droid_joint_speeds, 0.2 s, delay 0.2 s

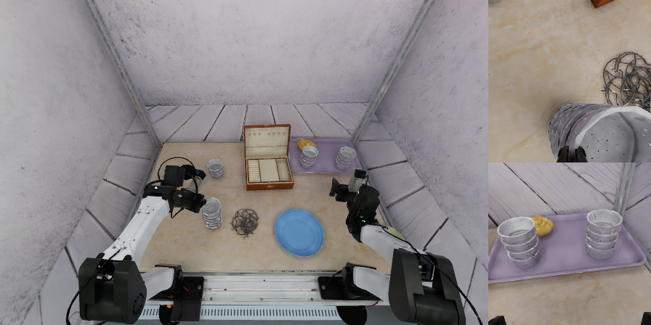R joints -8 67 19 32 -1 1, 354 -359 166, 95 -15 -28, -15 -99 0, 92. L joints -4 69 50 -46 23 15, 272 220 153, 38 -40 -83, -46 -86 21, 5. Camera -121 50 851, 65 1 -76, 0 -100 -1

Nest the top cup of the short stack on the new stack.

[0.00, 0.00, 0.00, 0.00, 0.00, 0.00, 0.00, -0.02, 0.00, 0.00, 0.00, -0.01, -0.02, 1.00]
